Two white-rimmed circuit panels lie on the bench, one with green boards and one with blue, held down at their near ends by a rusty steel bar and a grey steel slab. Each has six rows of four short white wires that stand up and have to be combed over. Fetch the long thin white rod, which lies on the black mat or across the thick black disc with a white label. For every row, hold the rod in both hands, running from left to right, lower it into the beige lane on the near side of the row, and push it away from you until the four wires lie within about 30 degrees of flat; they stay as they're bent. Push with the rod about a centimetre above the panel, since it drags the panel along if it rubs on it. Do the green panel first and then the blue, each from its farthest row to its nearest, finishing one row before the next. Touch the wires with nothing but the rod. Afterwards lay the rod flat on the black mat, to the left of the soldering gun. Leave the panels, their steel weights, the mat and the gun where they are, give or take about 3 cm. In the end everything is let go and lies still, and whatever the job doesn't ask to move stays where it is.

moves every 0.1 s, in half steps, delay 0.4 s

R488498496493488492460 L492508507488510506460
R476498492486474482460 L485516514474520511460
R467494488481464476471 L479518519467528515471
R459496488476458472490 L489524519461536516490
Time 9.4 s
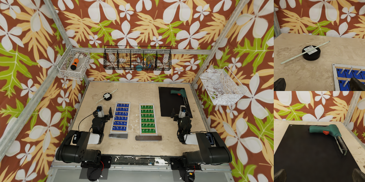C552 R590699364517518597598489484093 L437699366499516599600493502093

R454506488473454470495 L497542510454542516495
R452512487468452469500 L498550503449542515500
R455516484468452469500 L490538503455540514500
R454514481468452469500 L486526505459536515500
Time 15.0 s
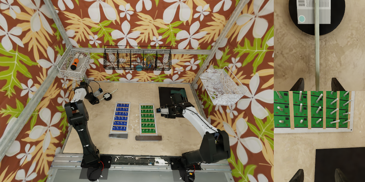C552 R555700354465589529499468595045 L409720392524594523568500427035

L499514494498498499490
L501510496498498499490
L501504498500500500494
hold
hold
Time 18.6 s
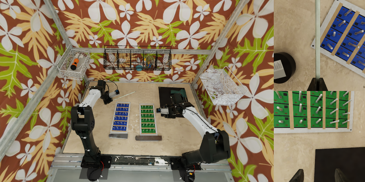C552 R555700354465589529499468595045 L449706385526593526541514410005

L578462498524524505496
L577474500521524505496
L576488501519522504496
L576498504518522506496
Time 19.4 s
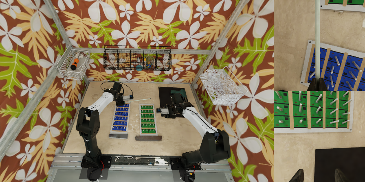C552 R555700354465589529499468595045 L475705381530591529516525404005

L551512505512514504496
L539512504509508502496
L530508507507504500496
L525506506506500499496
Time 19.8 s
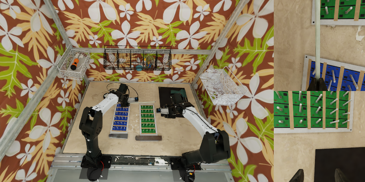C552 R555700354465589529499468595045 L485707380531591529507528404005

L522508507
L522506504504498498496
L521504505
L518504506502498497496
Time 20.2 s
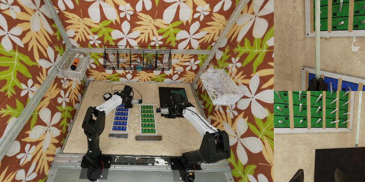C552 R555700354465589529499468595045 L491709378531591528501530404005

L519506504
L515506506
L514500508
L510496510505498496496
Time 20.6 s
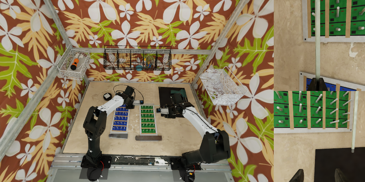C552 R555700354465589529499468595045 L495710377532591528501529404005

L506496512505498496496
L506496512507498498496
L506496512507500498496
L504498508
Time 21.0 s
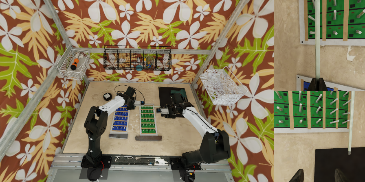C552 R555700354465589529499468595045 L496712377532591527501528404005

L502500504
hold
hold
hold
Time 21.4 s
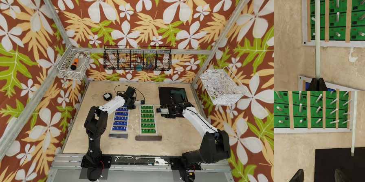C552 R555700354465589529499468595045 L496711378533590528502530404005

hold
hold
hold
hold
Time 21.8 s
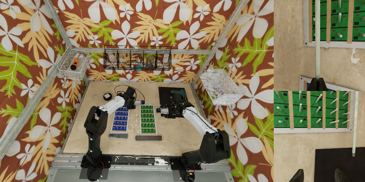C552 R555700354465589529499468595045 L497711378533590529502531405005

R497500530499498502500
R496502559
R495502571500496503500
R494508575
R496510576
R492510578
R491520566499500504500
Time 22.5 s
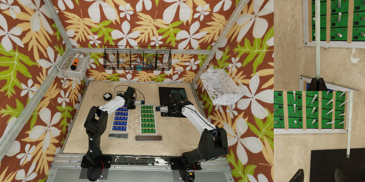C552 R554700361465589529498468595045 L497711378533590529502530405005

R490526547
R490526537501500506500
R490522537
R490512530
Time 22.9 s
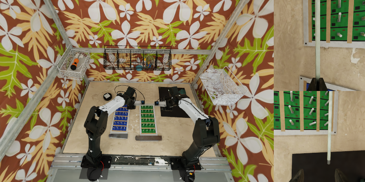C552 R553701373465589530497467594045 L497711378533590529502530405005

R491512523
R491514516
R489520512498500503500
R490526510
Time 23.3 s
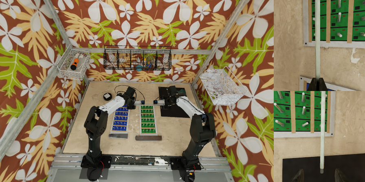C552 R552705376465589530497467594045 L497711378533590529502531405005

R491532506493500502500
R491528506493500502500
R491522506495500504492
R492516504496502502492
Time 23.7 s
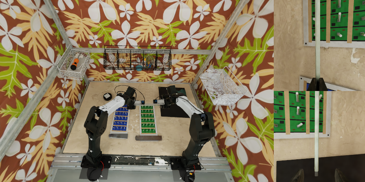C552 R552706378464588531497466594045 L497711378533590529502531405005

R492512504498502503495
R492512504
R495512504
R496512502
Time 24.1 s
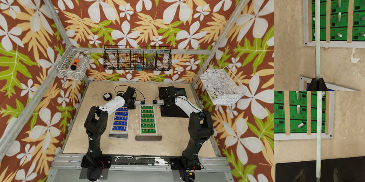C552 R552708378465589529497467594038 L497711378533590529502531405005

R497512500496502502493
R496510499496500502493
R497504500
hold
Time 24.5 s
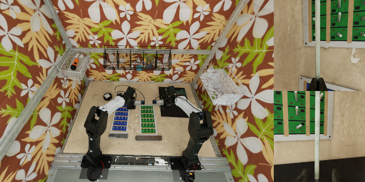C552 R551709379464588530497467594037 L497711378533590529502531405005

hold
hold
R499496502500500500492
R499496502500500500492
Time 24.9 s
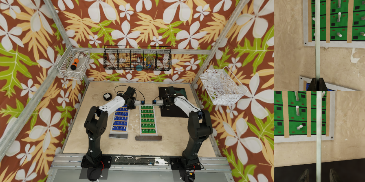C552 R551710378464589528498469595031 L496711378533590529502530405005

R499498502
R501500498
hold
hold
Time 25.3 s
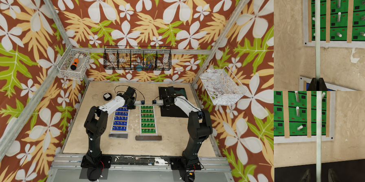C552 R551710379463589529498469595025 L496711378532590529502530405005

R501502498500500500493
R501502498500500500493
hold
hold
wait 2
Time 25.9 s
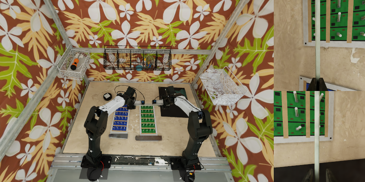C552 R551710379463588529498468595017 L496711378532590529502530405005

R501502498500500500484
R501502498500500500484
R500502500500500500495
hold
hold
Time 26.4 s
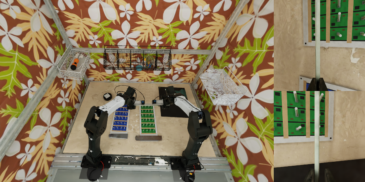C552 R551710379463589529498469595006 L496711378532590530502531405005

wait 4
R499518504506502499496 L505518506502500497496
R497538510508504499496 L508540513505502494496
R498552509508502499496 L507554510505502494496
R503552510507502498496 L509560512505500494496
R504552508502502497496 L510558510501500496496
R506552502499502494496 L510560507498500496496
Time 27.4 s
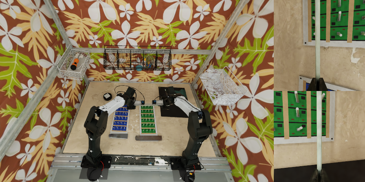C552 R550711378463588529498469595005 L496713378532590529502530405005

R508536503499502494496 L508546509
R510522503499502494496 L510534510
R509512504500502493496 L510524510
R509510504500502493496 L510522510
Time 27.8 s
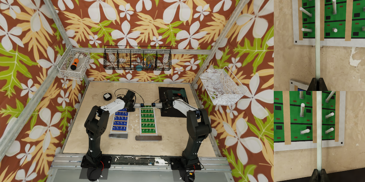C552 R549719377462588529498468595005 L495720377532590530502531405005

R508510503500502493496 L510522510
R510510503500502493496 L510522510
R509508502499502494496 L510520507
R507504500 L506514505
